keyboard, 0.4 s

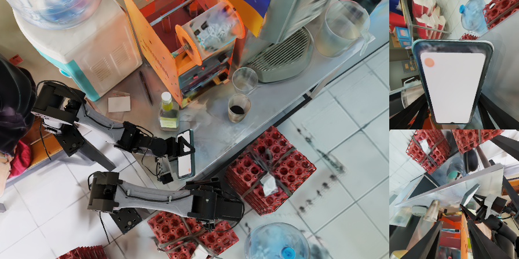R 31 1180 148, 5 88 47, -98 12 -13, 49. L -35 1312 265, 77 64 -3, -64 77 -10, 83. Camera 1358, 0 97 26, 100 0 0

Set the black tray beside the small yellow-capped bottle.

R> a6 f7 w10 i3 e5 j5 x1 L> d8 r11 w4 i3 e2 l13 x12
